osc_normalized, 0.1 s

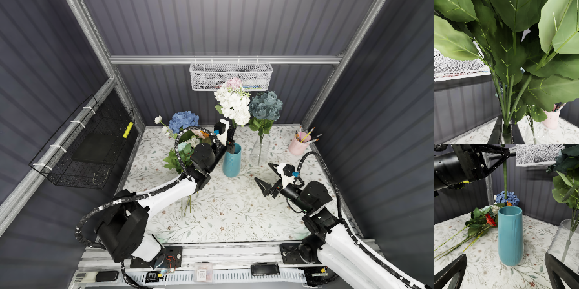R 256 -136 227, 73 68 -4, 68 -73 -2, 94. L 388 -11 352, 79 -56 23, -58 -82 0, 8. Camera -51 59 790, 63 -1 -78, -2 -100 0

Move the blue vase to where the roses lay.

[0.000, 0.000, 0.000, -0.002, 0.006, 0.007, -1.00, 0.004, -0.008, -0.001, 0.000, 0.000, 0.000, 1.00]
